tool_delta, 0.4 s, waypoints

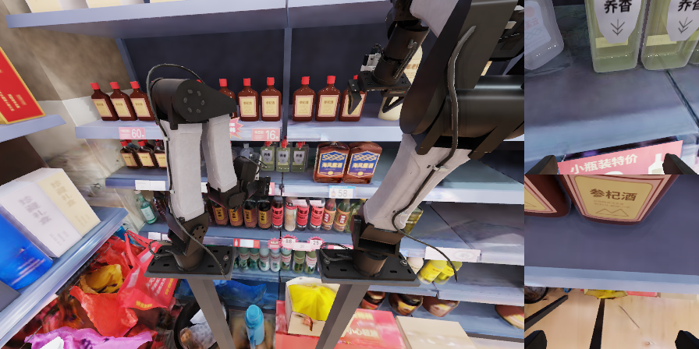R 291 117 519, 4 88 48, 100 -2 -6, 92. L -30 389 577, 24 38 89, 96 2 -27, 75. Camera 420, -2 53 85, 100 3 0

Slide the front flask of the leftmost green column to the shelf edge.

L523496546501511498499
